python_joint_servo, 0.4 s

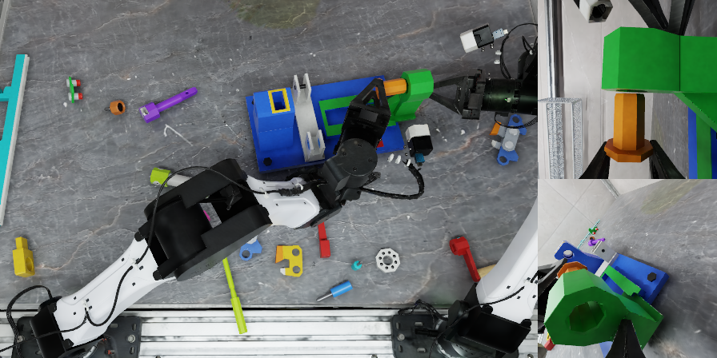R joints -20 133 91 -64 -72 -64, 421 -294 75, 25 92 -30, 64 -39 -66, 0. L joints -61 146 89 57 -41 89, 400 -187 106, 94 -34 0, -1 -3 -100, 36. Camera 3 6 815, 32 -1 -95, -1 -100 1
right.servo_j([-0.356, 2.325, 1.590, -1.109, -1.252, -1.110])
right.gripper.move(0.000)
left.servo_j([-1.065, 2.548, 1.545, 0.998, -0.712, 1.556])
left.gripper.move(0.036)

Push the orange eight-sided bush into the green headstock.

left.servo_j([-1.066, 2.554, 1.559, 0.987, -0.713, 1.556])
left.gripper.move(0.030)
